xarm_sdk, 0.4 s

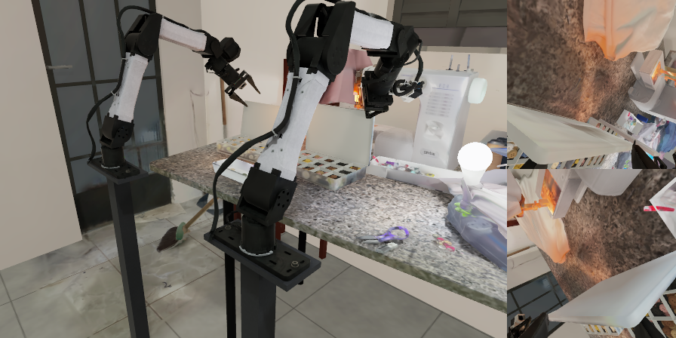R 521 -228 206, 50 50 -70, -51 -49 -71, 61. L 503 227 176, 50 -51 -70, 52 -47 71, 60. Camera -407 -710 391, 66 67 -35, 71 -70 0
right.set_servo_cartesian([520.9, -228.3, 206.0, -134.8, 0.6, -45.5])
right.set_gripper_position(561)
left.set_servo_cartesian([502.6, 226.6, 176.1, 134.5, 1.9, 46.0])
left.set_gripper_position(558)

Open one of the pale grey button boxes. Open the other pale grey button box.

right.set_servo_cartesian([530.5, -230.1, 196.4, -135.4, 0.8, -46.4])
right.set_gripper_position(554)
left.set_servo_cartesian([513.8, 234.3, 166.5, 136.4, 0.8, 47.7])
left.set_gripper_position(555)
